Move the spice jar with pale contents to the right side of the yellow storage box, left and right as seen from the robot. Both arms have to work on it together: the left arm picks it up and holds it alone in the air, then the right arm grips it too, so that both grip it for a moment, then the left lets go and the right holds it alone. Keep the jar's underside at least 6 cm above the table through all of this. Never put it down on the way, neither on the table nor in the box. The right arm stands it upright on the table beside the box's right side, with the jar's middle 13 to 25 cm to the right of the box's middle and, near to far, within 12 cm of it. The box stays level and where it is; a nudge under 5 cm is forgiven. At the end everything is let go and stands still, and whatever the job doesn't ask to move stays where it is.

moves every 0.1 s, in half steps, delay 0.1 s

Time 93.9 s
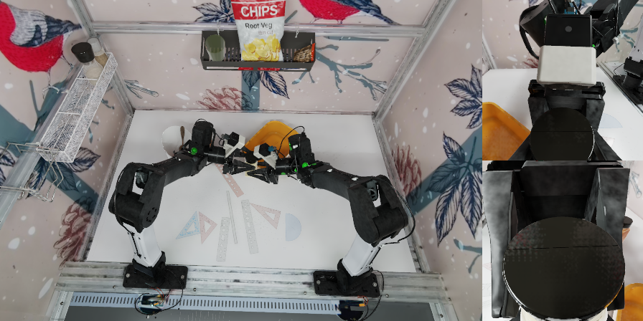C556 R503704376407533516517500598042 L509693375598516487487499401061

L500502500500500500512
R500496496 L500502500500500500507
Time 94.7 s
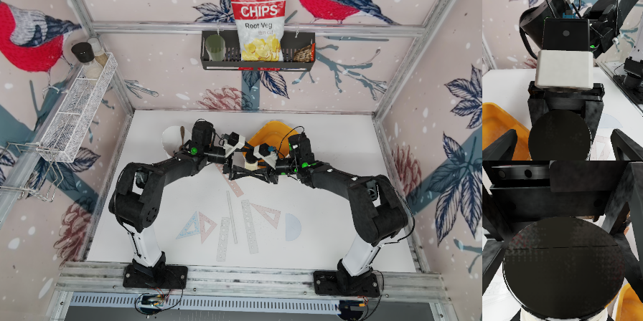C556 R503705376407534517518500598042 L509693375598516487487499401088

R520498497 L436470508504500526500
R540498496 L416458509506500532500
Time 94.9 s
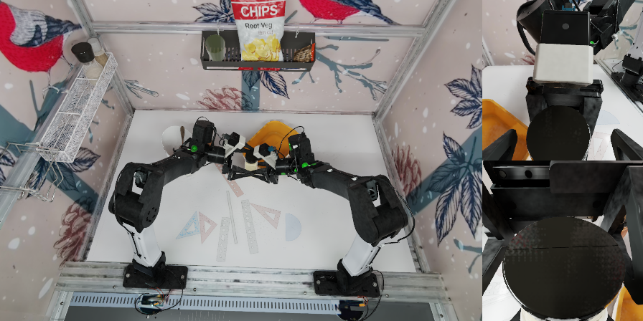C556 R503705376407534516518500598042 L508693376597520486486499401088

R544500495 L420466501504500530500
R566500504502504500490 L427484486498500532500
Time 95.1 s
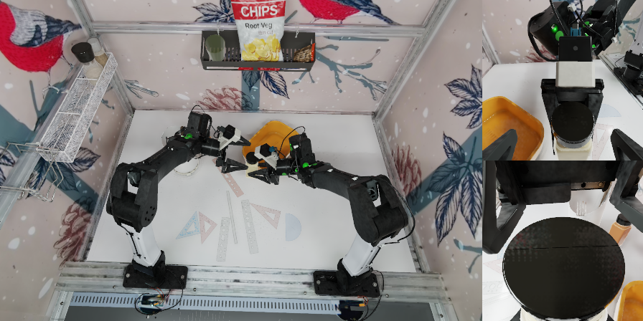C556 R505705376407534515517502599042 L502687379596525488487503401088

R579494509506508502490 L433500478492502535500
R583490511506510502490 L435500482492500533500
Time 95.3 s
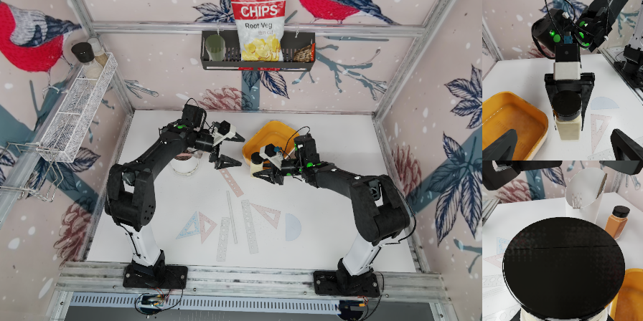C556 R509707377408534517519503598042 L498684379594531489487504401088

R585492521508518502490 L449508487491500525500
R582494525506524500490 L467522486487500517500
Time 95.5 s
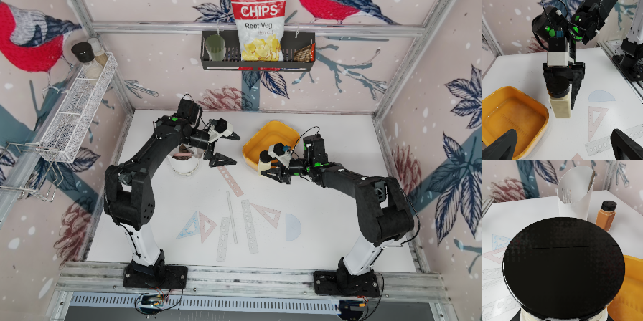C556 R516707379409534521524503597042 L494681379592537489486505401088

R576496525506524500490 L481530487487500513500
R576494535508530500490 L486522495490500509500
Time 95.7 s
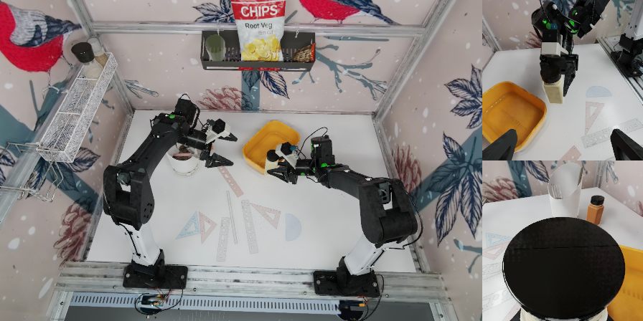C556 R522709380410535526529504595042 L492682378591539488486504401088

R579492545510534499490 L488516499492498506500
R577494545508536500490 L490514501492498506500
